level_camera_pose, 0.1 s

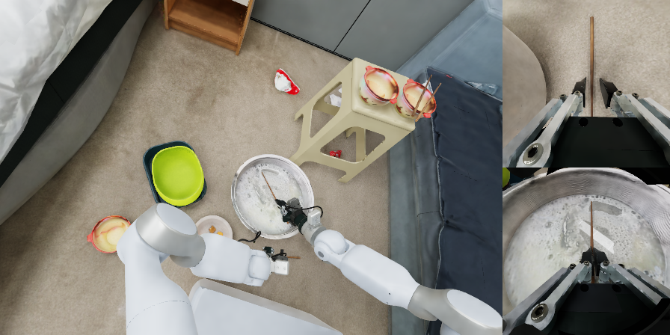R 360 942 257, -34 68 65, 89 1 46, 6. L 355 1005 39, 50 85 13, -4 17 -98, 26. Camera 1025, 24 90 38, 97 -26 0
R590736314466568565589501546006 L589751260550585513496517402026

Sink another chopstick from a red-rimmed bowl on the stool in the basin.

R591735316466567566589500546026
